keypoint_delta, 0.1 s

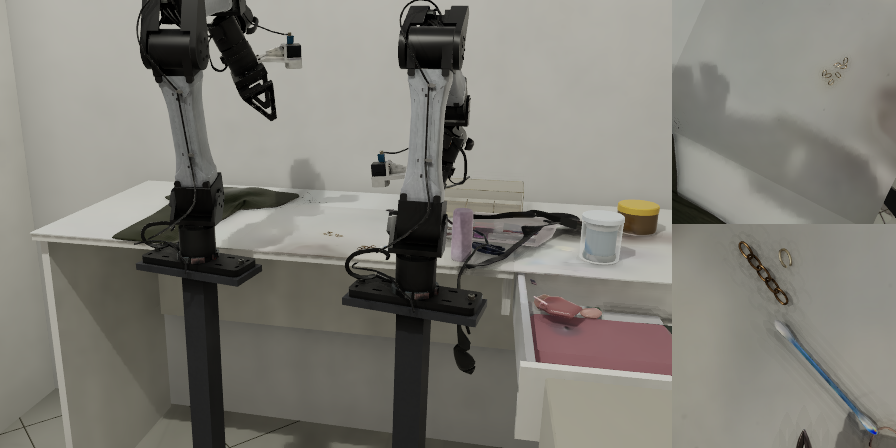R 149 376 1289, -34 94 8, 23 0 97, 8. L -137 165 1397, 43 88 21, 20 14 -97, 94. Camera 429, 0 28 96, 100 0 0

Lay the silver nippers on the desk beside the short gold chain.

R497520502501501506499501494 L500500500501501496499500505
